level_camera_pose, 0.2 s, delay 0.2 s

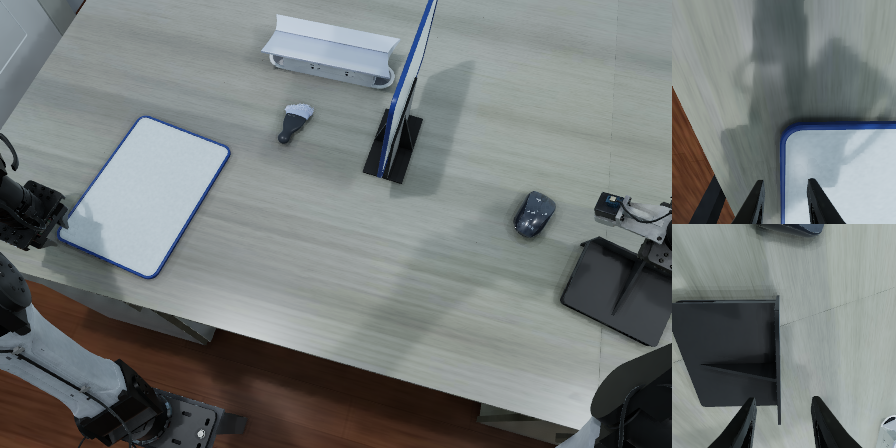R 477 671 257, 13 96 23, 47 -26 84, 41. L -485 760 311, -2 100 3, 39 -2 92, 32. Camera 807, 0 92 40, 100 0 0
R619668314513596523547474584041 L379690328498600503539498592032

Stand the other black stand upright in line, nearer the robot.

R619668314513596523546473584041 L379690327499600501540500592031
